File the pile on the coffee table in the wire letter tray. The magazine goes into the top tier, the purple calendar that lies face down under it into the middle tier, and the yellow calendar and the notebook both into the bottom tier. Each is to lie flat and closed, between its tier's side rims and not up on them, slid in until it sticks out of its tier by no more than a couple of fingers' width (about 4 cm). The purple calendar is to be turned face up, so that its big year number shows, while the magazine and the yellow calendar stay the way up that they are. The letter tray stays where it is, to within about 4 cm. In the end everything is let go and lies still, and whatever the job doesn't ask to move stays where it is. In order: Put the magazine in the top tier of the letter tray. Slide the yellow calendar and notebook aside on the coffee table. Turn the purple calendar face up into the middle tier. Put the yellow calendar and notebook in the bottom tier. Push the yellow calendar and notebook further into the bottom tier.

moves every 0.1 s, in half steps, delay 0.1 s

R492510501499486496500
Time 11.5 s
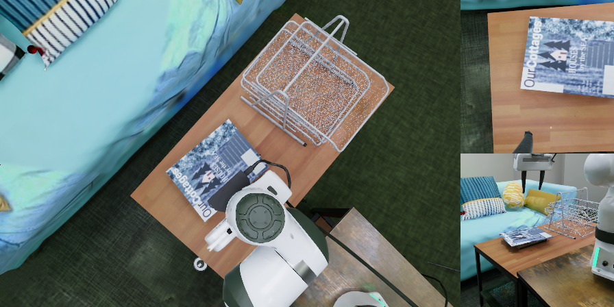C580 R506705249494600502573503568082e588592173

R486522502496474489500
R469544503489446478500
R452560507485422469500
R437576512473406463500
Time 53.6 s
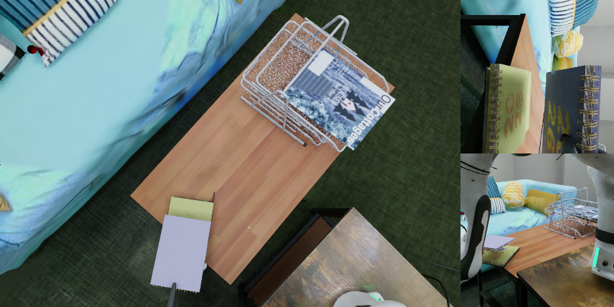C580 R459760197514515598503401515016e517650145

R536460640447522512490
R555442675432530517490
R571428690424534522490
R586422686418536529490
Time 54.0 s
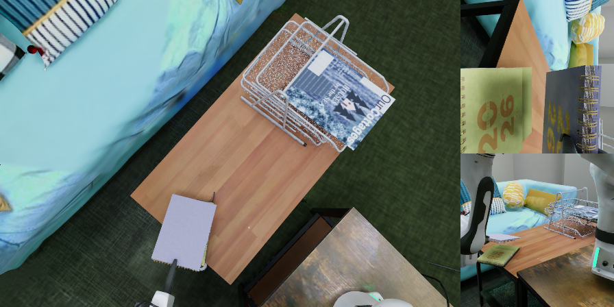C580 R460757217524533591510406532016e518638157

R594420673418534533490
R601422654417532537490
R603424640419528540490
R603426626424526544490
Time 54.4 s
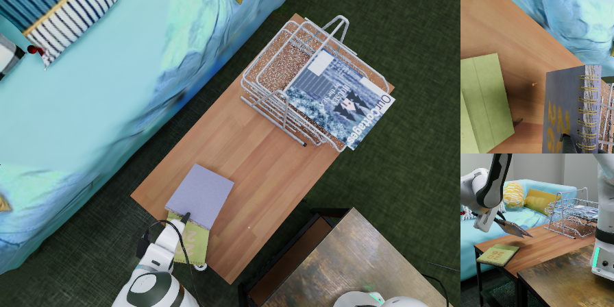C580 R471746249534567566531426560016e530617182

R601426617428524547490
R601426605433520550490
R600428597437518551490
R604428584443514554490
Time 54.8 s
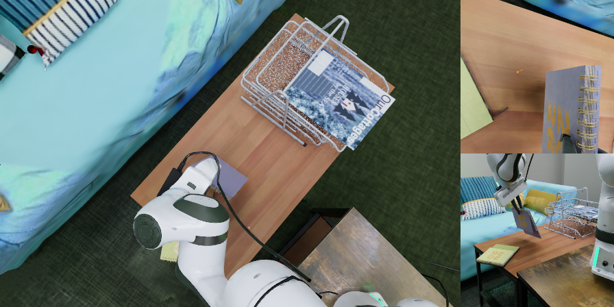C580 R488737271526592530554461575016e548606197

R607428576447512554490
R619428566451508555490
R634426558451506551490
R655426541452504547490
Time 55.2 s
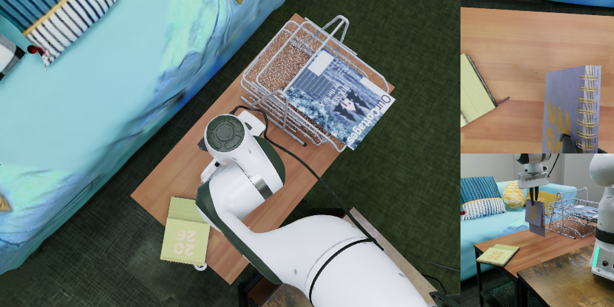C580 R506729285503600498565500576016e561602204

R669424535450502545490
R681430523454498537490
R688436514455494529490
R694450505459492516490
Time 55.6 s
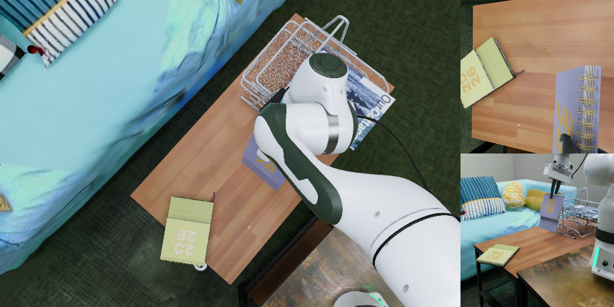C580 R533720289482594470562534571016e571601208

R696464501461488504490
R702482502466488486490
R712494504470484471490
R717504511483486453490
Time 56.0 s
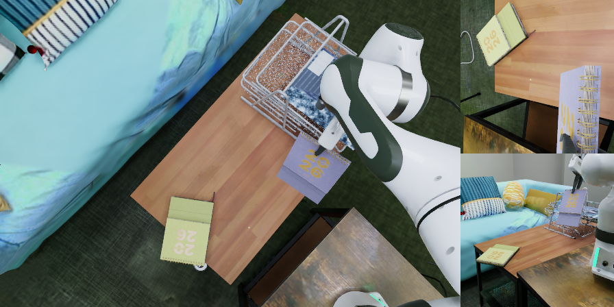C580 R563713288481585451556550565016e576602214

R720510515495490442490
R717516525516500438490
R714522530536508437490
R700534540559524451490
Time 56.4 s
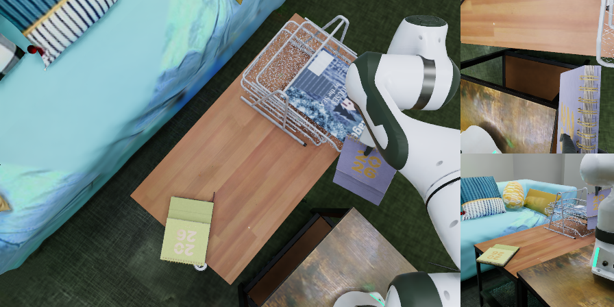C580 R595715290506585448564536568016e577605218

R685542536574536465490
R657548529582554495490
R636550522586566518490
R605550515575572540490
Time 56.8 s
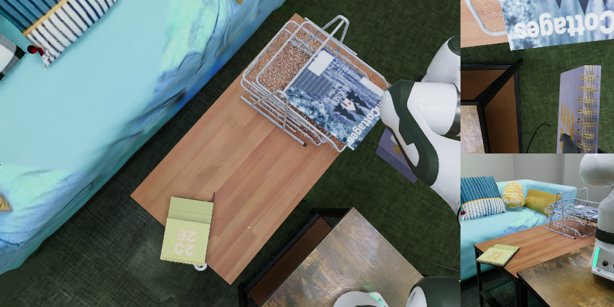C580 R623723298515596476579503561016e583602215

R584548509563570551490
R567548509549568563490
R563554512540566567490
R562568508528568579490
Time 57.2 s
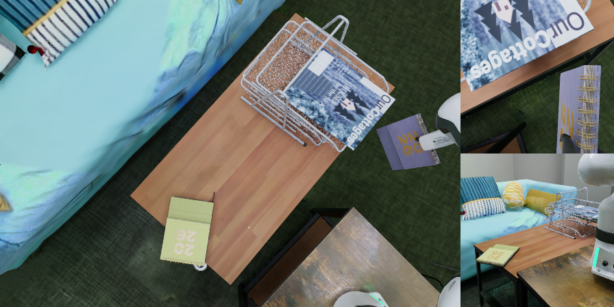C580 R635731299481598507594516531016e591602215

R563578500520570592490
R562586492514568603490
R563592484511564609490
R557598471510558615490
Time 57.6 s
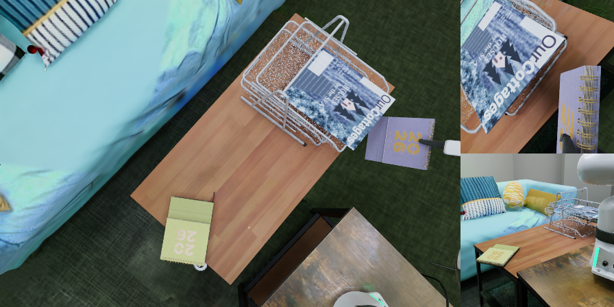C580 R641740297443577530581559503016e605612226

R551602460511554621490
R540598454516546614490
R534592453520538604490
R526570462517528582490
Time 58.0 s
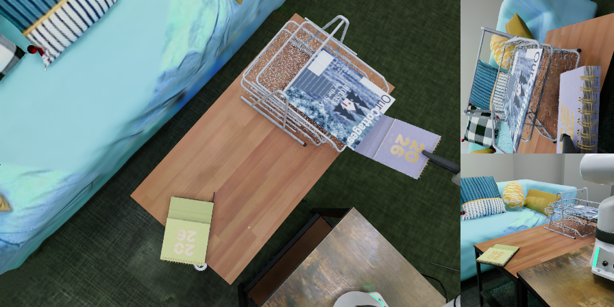C580 R646753290422532553534594493016e630635233

R520548475516520563490
R515522492510510538490
R512502504504504523490
R509488509500502512490
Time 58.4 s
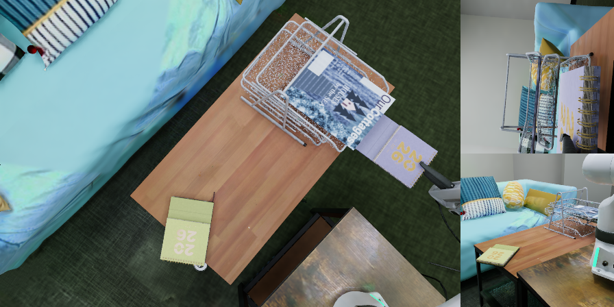C580 R648762284423504563505600500016e646655231

R509482509497500508490
R507484505495502507490
R506486501494502509490
R503488496495504507490
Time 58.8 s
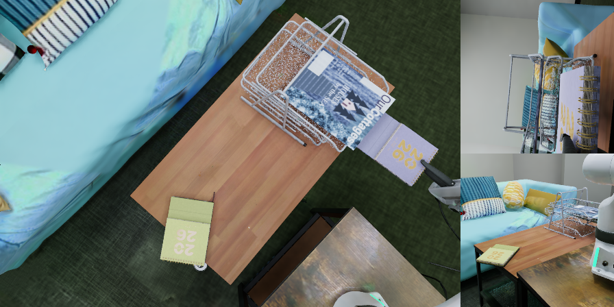C580 R649762286422502563503600501016e647658230

R503490494497504506490
R503492494
R499492494
R495494495
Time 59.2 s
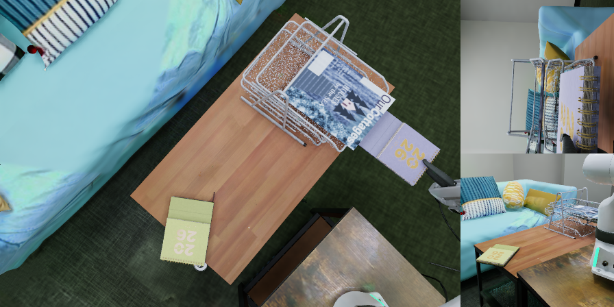C580 R650761286423500564500600500016e648657229

R492496497
R492498499
R494502499
R498504500
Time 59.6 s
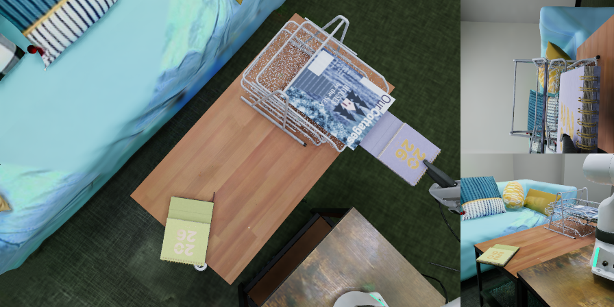C580 R649760285423500564499600500016e648656229

R500508500
R500508500
R500508500
R500506500
R498506500
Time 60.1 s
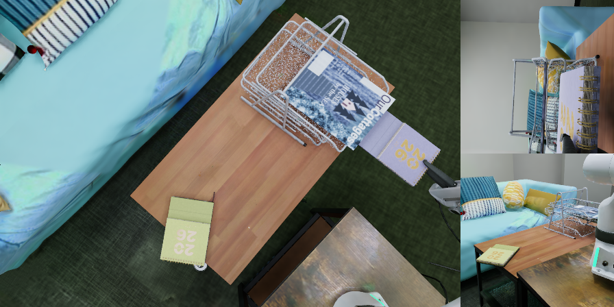C580 R649760285423500564500600499016e648656229

R498504500
hold
hold
hold
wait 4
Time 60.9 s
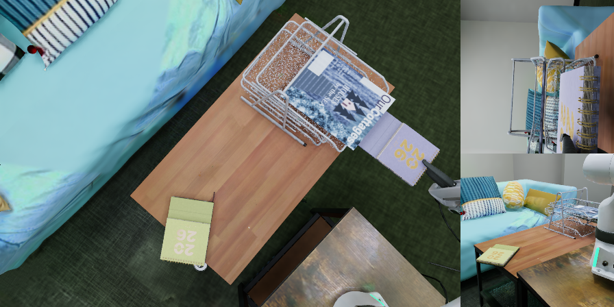C580 R649761285423501564500600499016e648656229

R477502519
R454502537
R433502554
R439498553
R438494559
R440490559
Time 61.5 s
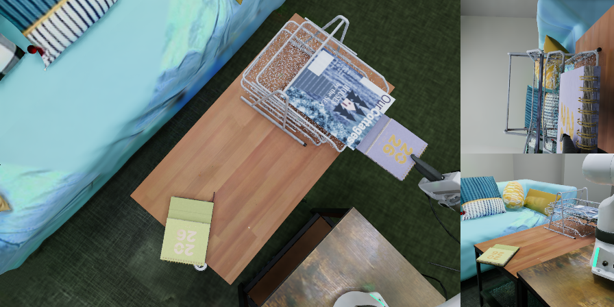C580 R640762291421501562501600499016e644655232

R437488565
R451488553
R447490554
R444492556
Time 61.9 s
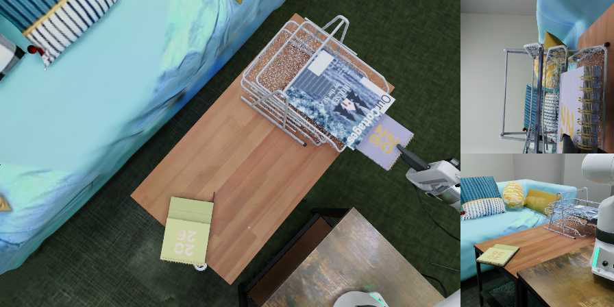C580 R630762298421501562501600499016e640654236

R437492563500506500490
R449492553
R447492554
R444492558500506500490
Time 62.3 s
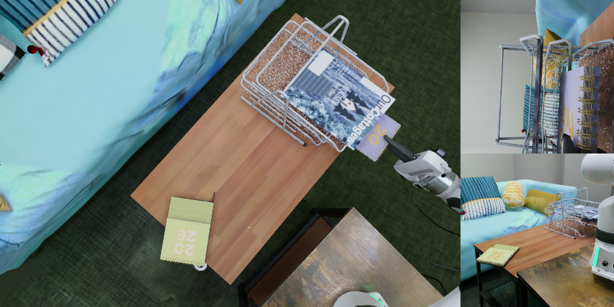C580 R621763306421501561501600499016e636652239

R439492563500508500490
R453492551500506500490
R449494553
R451494553500506500490
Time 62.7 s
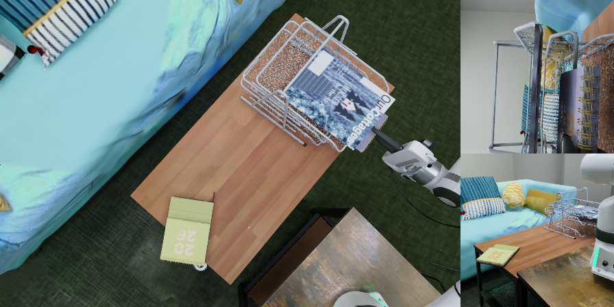C580 R611763313421502561501600499016e632652242

R455494554500508500490
R458494550498506500490
R464496545498506500490
R471494540498506500490
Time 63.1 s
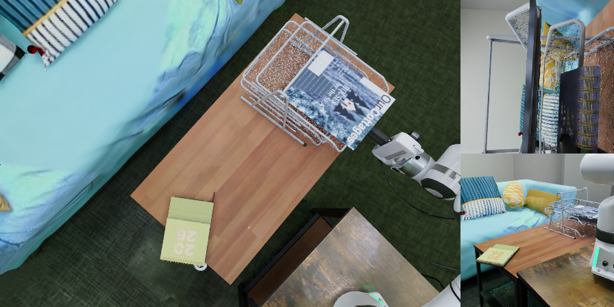C580 R603763319421502561502600499016e628651244

R482494534498506502490
R487496530498506502490
R492498527498506502490
R494498527498506502490
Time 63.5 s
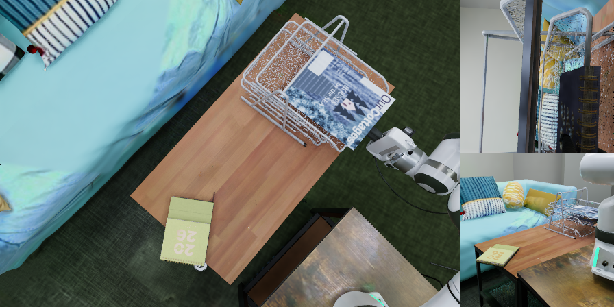C580 R598763322421503561503600499016e626651245

R493500529498506502490
R493500529498506500490
R493500529498506500490
R498500526498506500490
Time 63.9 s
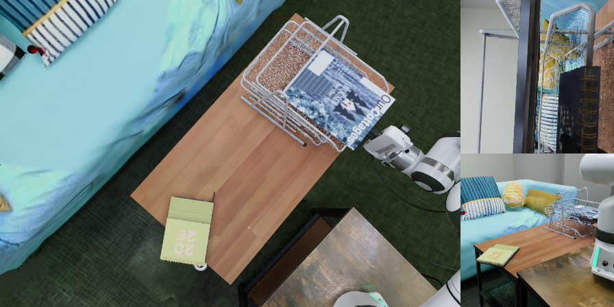C580 R596764323421503562503600499016e625651245

R502500523498506500490
R505500521498506502514
R507500519498506502507
R507500517
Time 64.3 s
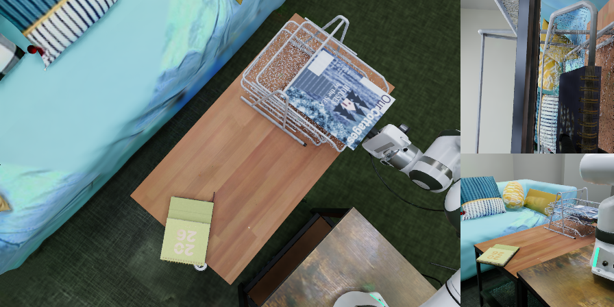C580 R596763325422503562503600498021e624651246

R504502511
R503502505
hold
hold
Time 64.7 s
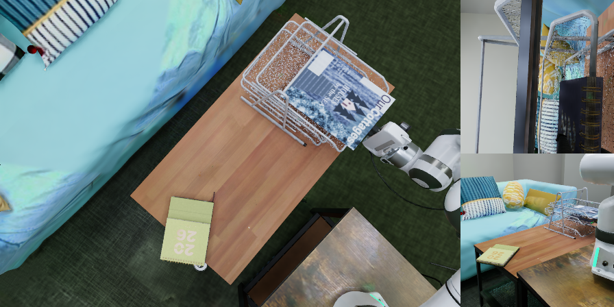C580 R596763327423503564503600498022e624651246

R500504500500500500508
R500504500500500500508
R500504500500500500505
hold
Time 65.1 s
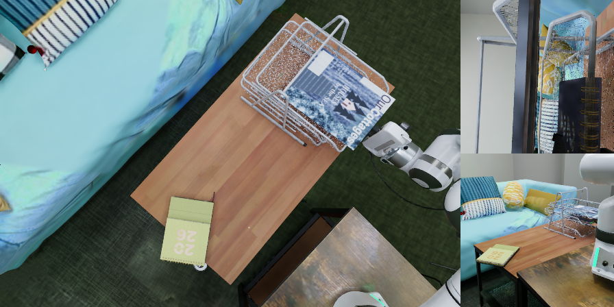C580 R596763327423504564502600497030e624651246

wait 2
R507502493
R516500486
R540498466
R563494445
R590484417500496500500
R606472396498492500500
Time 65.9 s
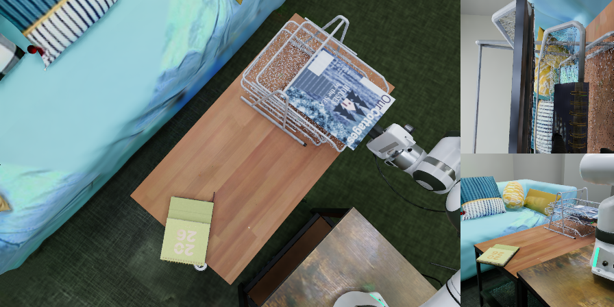C580 R601765324423506564504600496030e626650245

R591446389484464475500
R566420391467438452500
R528392413465418426500
R502378439469410406500
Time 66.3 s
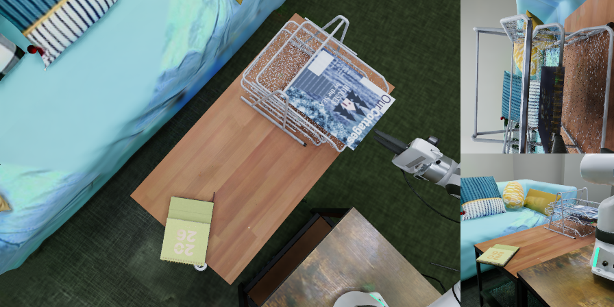C580 R616762308415521548518598489030e627644241

R463380466487408391500
R433390473504408387500
R400408478525410395500
R382422477538410405500
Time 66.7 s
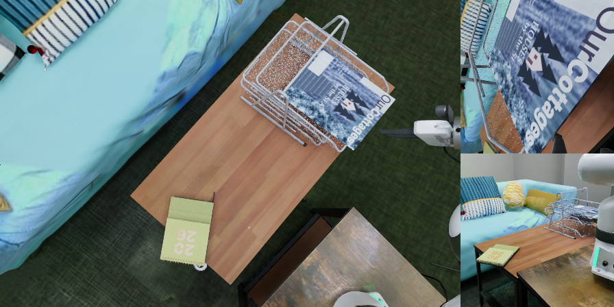C580 R614746307427568507569573505030e606621235

R362438474544410418500
R355448473546408426500
R341460470545404436500
R333468467539402444500
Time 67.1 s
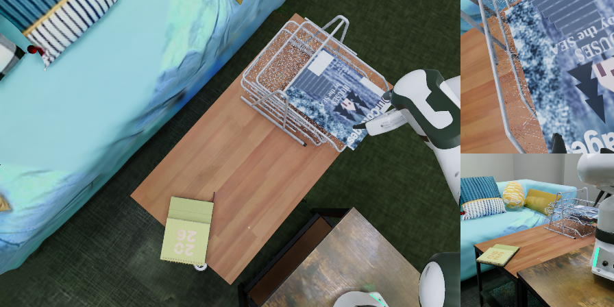C580 R591736310464593500581532550030e587605221

R328478458530400452505
R327484454521400457505
R331492442514400466506
R334498435507398471500
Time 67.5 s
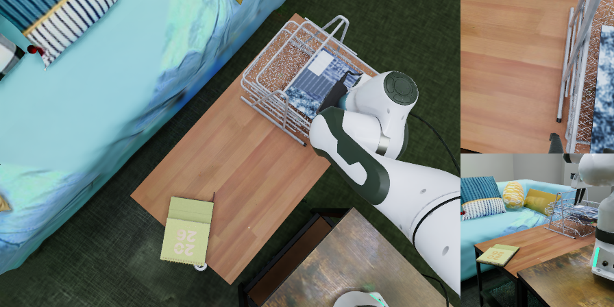C580 R561733307487599503549504587036e578601211

R341506420503398478500
R347510408501394482500
R355514396500392486506
R363518385502390488506
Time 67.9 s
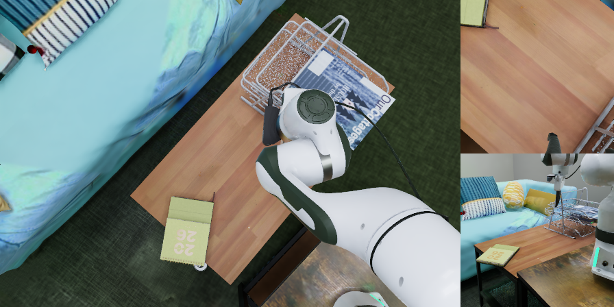C580 R532733296496600502501498600040e571600208

R372524374504388490505
R380528367508388491500
R389532361512388488505
R396534356516388486500
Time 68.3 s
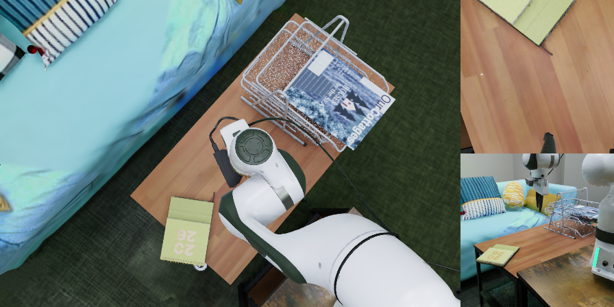C580 R508737278498600503449496586047e566600204

R404538351518388479505
R411542350518390475500
R419548351518390464500
R420556355519394458500
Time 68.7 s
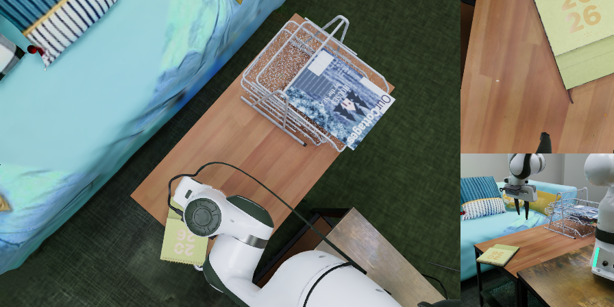C580 R490741254504599513411497545052e560601200

R426566358517398446505
R427570365516400436505
R427576377518402426500
R425582385517404420500
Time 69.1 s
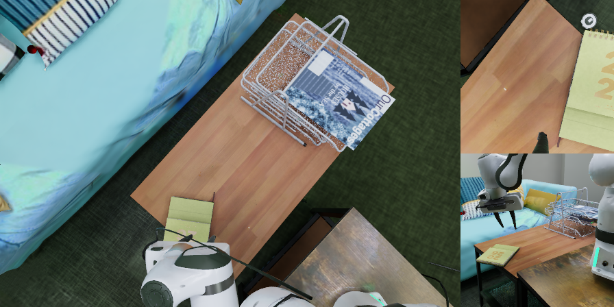C580 R478749228516595527402519495057e549606196

R429592397519408410500
R432600406522410404500
R436610421533416398500
R438620431541420395500
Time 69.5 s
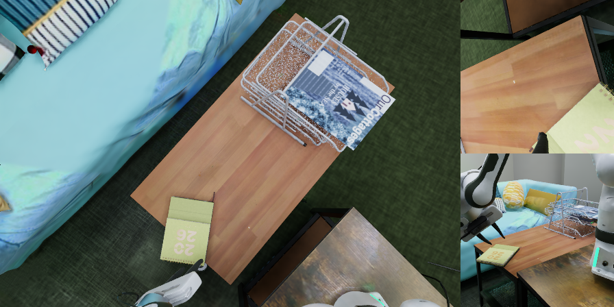C580 R470759208536580549430557458057e528622190

R443628452562424403500
R446632471579426411500
R454622495589434435500
R458606507590440456500
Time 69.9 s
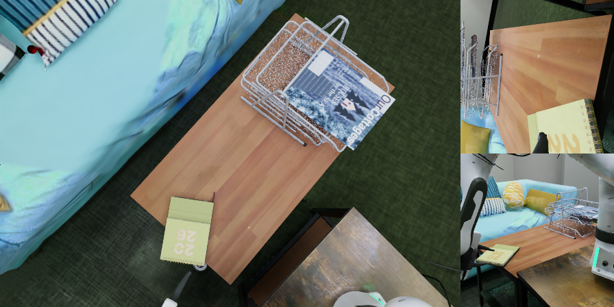C580 R464775197537544582481590461057e510653171

R465576519577452476500
R466546525561464488500
R470514524540480492500
R472492520523492496500
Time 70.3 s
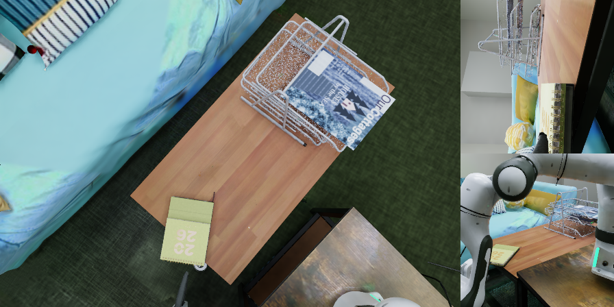C580 R462790197516508598498600492057e510684154

R477480517515498496500
R482474513511500494500
R488476512509500493500
R494482511509500491500
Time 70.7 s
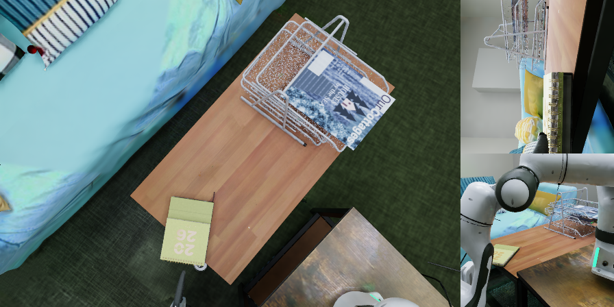C580 R459790198514504599497600496057e511689153

R498488510507498493500
R499496508505498495500
R501500504
hold
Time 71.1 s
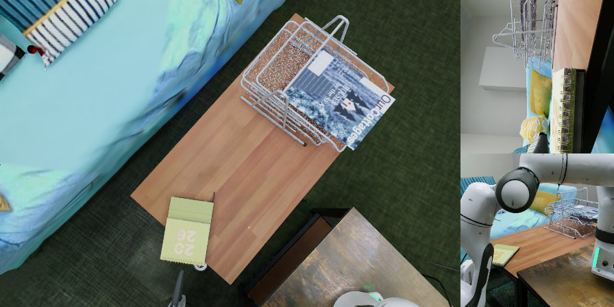C580 R459788199514500599500600500057e512690153

hold
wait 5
R503500517
R506500535
R508500554
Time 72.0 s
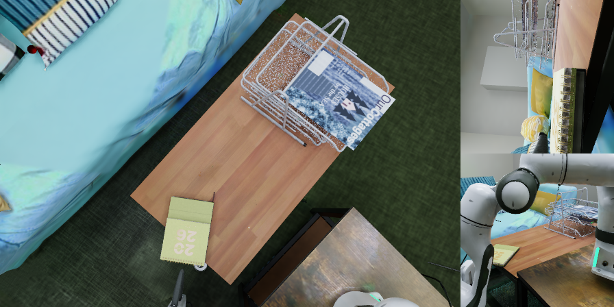C580 R459788200514500599500600500057e512690153

R512502567
R513504573
R514504575
R512502553493500503488
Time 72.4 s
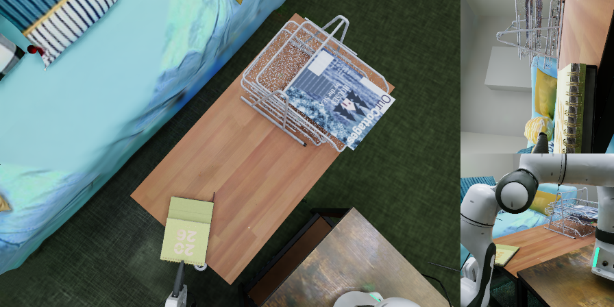C580 R459788208514497599502600503057e511690156

R509500532493500505489
R508500511493500505494
R506500503493498505500
R506502501493498505500
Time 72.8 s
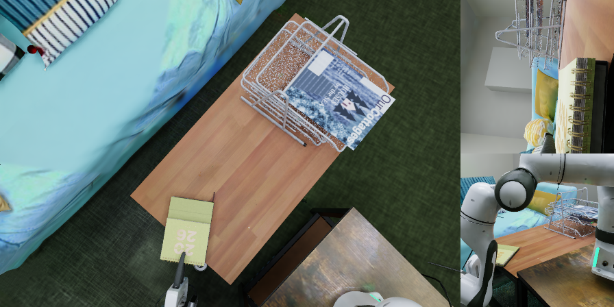C580 R460788213515496599502600503046e510689158

R506502501493498505500
R508500501493498503484
R508500503496500501484
R510500504498500500492
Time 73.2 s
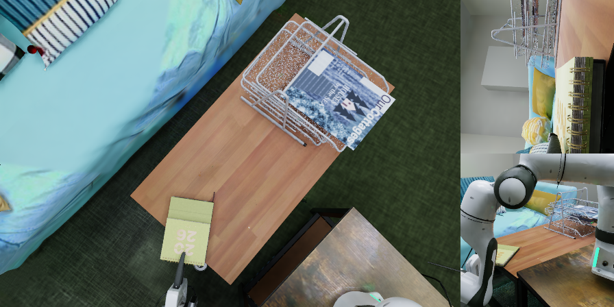C580 R460788213514499599500600501034e510687158

R508504503
R506506503
R502506502
R500504502500502500470
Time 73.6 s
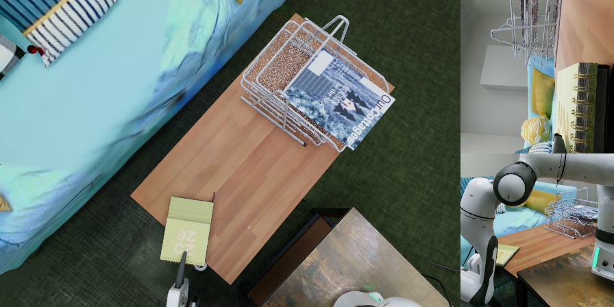C580 R461788213513499599500600501030e509685158

R500504502500502500470
R500506502500502500472
R500506502500502500472
R500506502500502500472
R500494502498502500490
R500482502496502501490
R500448502490500500490
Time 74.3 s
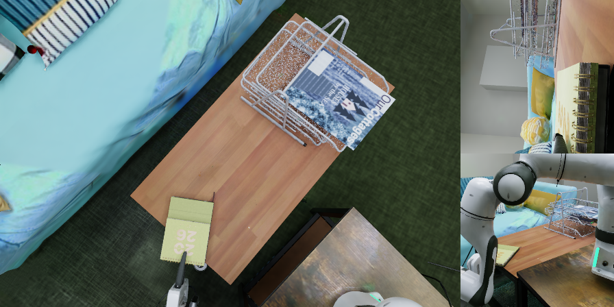C580 R461788213514500599500600500029e509684159

R502416502484500501490
R502374500477500502490
R502338500471498503490
R506354499481498503490
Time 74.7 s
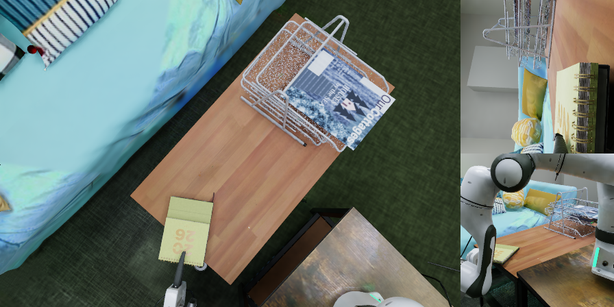C580 R460783213515509598498600491029e508675161

R514382500490498500490
R520422501
R522454502503496494490
R520470501507496495490
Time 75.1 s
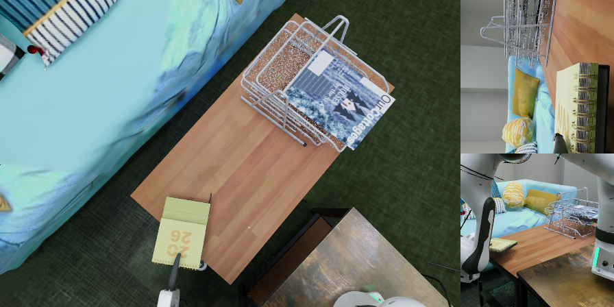C580 R459770213515519597496598482029e509657165

R512470500507498497490
R502468498506498499490
R494466497506498501490
R492470499506498501490
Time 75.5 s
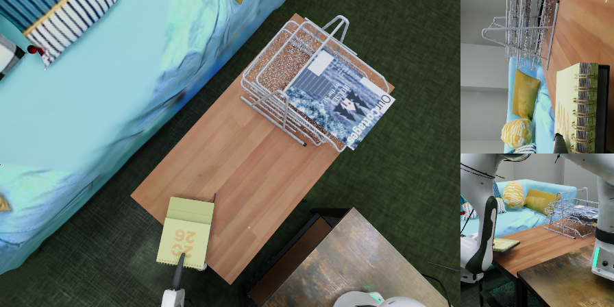C580 R462770214514518597498598482029e509655165

R496478499506498499490
R500490502
hold
R502506502
